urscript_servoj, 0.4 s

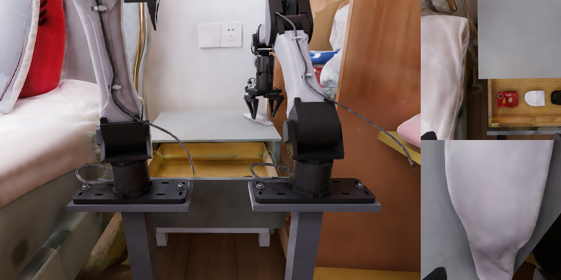R joints 1 141 125 -75 0 -22, 471 -150 355, -4 1 -100, 38 -92 -2, 71. L joints 12 76 99 -85 7 12, 270 201 638, 47 -1 -88, -3 -100 0, 92. Camera -409 -1 594, 93 4 -35, 3 -100 -3
servoj([0.0199, 2.4666, 2.1818, -1.3115, 0.0063, -0.3784]) # right
rq_move(59) # right
servoj([0.2180, 1.3222, 1.7240, -1.4841, 0.1235, 0.2159]) # left
rq_move(1) # left

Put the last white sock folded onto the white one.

servoj([0.0166, 2.4575, 2.1106, -1.2187, 0.0053, -0.3816]) # right
rq_move(61) # right
